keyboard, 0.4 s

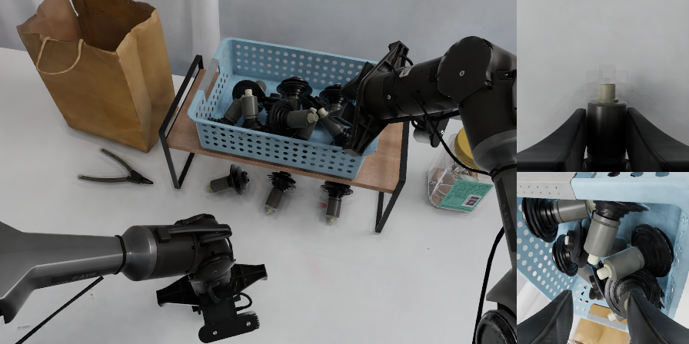R 125 454 428, -42 74 52, -44 33 -83, 36. L -69 689 222, -2 100 5, -97 0 -25, 26. Camera 729, 0 82 57, 100 0 0

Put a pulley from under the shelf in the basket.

R> a3 f3 s53 i11 q22 l18 L> d16 r87 w48 i10 q10 l6 x26
